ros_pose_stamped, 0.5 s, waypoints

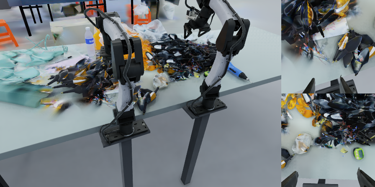R 274 -273 301, 44 2 -90, 2 -100 -1, 92. L 243 203 231, 30 -11 -95, -35 -94 0, 37. Camera -594 414 678, 74 -32 -59, -39 -92 1
right_pose: {position: {x: 0.2738, y: -0.2726, z: 0.3008}, orientation: {x: -0.974, y: -0.008, z: -0.227, w: 0.009}}
right_gripper: {position: 0.0918}
left_pose: {position: {x: 0.2433, y: 0.2031, z: 0.2310}, orientation: {x: 0.971, y: -0.175, z: 0.159, w: 0.028}}
left_gripper: {position: 0.0365}

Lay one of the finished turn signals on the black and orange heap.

left_pose: {position: {x: 0.2139, y: 0.1335, z: 0.1010}, orientation: {x: 0.866, y: -0.477, z: 0.128, w: 0.074}}
left_gripper: {position: 0.0363}
